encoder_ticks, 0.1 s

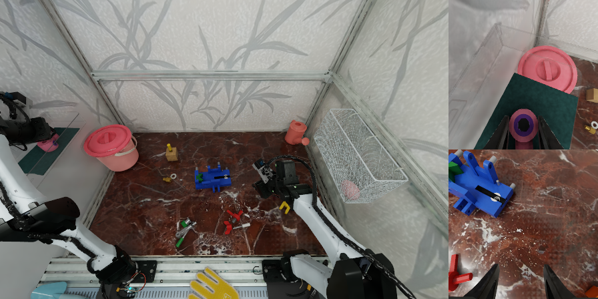R joints 8 69 43 -26 -18 -22, 309 -210 127, 55 39 -74, 58 -82 0, 50. L joints 37 110 148 -84 12 13, 360 541 389, 66 25 -71, 34 -94 -1, 27. Camera -53 -57 797, 64 0 -77, 0 -100 0
2136,2835,2539,1758,1844,1803,50,2472,3296,3731,1087,2183,2199,27

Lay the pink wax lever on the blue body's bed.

2136,2835,2539,1758,1844,1803,49,2472,3294,3727,1090,2183,2199,17
